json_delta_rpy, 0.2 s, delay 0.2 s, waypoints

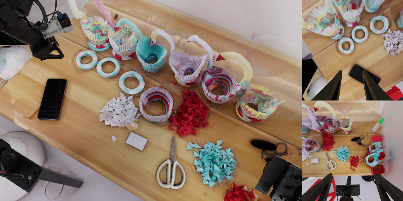R 275 -360 320, 46 -1 -89, -3 -100 0, 92. L 373 348 158, 34 -21 -92, -53 -85 0, 47. Camera 112 -144 778, 36 20 -91, 48 -88 0

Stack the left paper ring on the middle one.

{"left": {"position": {"x": 33.9, "y": -10.0, "z": -50.0}, "rotation": {"roll": -1.0, "pitch": -0.3, "yaw": -10.3}, "grip": 0.50}}
